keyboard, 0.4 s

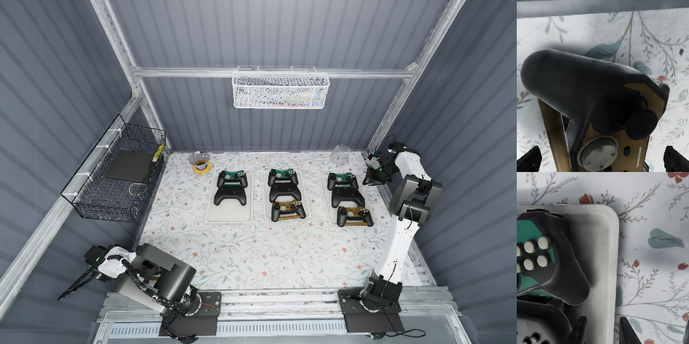R 520 806 605, -20 96 20, 98 21 1, 25. L -401 820 226, 0 96 27, 5 -27 96, 95. Camera 867, 0 77 64, 100 0 0

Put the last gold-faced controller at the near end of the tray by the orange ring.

L> d4 f4 s1 l1
